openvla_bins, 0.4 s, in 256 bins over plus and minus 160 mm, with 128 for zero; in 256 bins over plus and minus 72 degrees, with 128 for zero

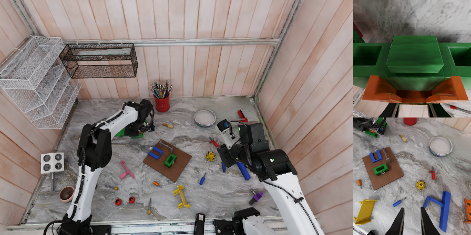R 169 117 701, -32 2 95, 87 -39 31, 20. L -258 72 998, -46 37 81, 9 93 -37, 35. Camera 858, -1 -63 -77

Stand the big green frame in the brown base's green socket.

128 128 128 128 128 128 47 150 134 74 113 144 126 46
